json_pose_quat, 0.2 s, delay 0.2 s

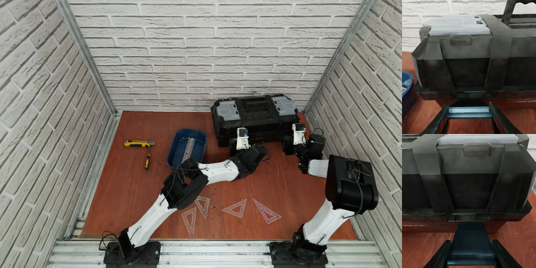R 466 -367 103, 90 12 -41, 13 -99 -1, 47. L 444 -114 120, 95 10 -28, 11 -99 -1, 48. Camera -118 53 878, 62 0 -78, 0 -100 0
{"right": {"position": [0.466, -0.367, 0.103], "rotation": [0.041, -0.839, -0.051, -0.540], "gripper": 0.047}, "left": {"position": [0.444, -0.114, 0.120], "rotation": [0.037, -0.799, -0.039, -0.599], "gripper": 0.048}}

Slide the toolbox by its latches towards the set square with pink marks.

{"right": {"position": [0.425, -0.357, 0.101], "rotation": [0.041, -0.841, -0.051, -0.536], "gripper": 0.043}, "left": {"position": [0.394, -0.105, 0.118], "rotation": [0.043, -0.800, -0.044, -0.597], "gripper": 0.044}}
